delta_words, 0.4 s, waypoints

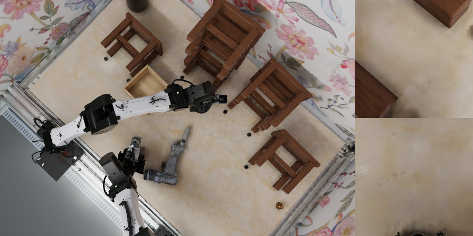R -151 1129 19, 22 76 61, 95 -2 -32, 33. L 123 1124 222, 53 83 17, -1 21 -98, 14. Camera 1146, 0 99 13, 100 0 0

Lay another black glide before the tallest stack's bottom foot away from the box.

R left 1 down 3 away 3 ccw 1 tipleft 1 open 1 L down 1 tipaway 0 close 6
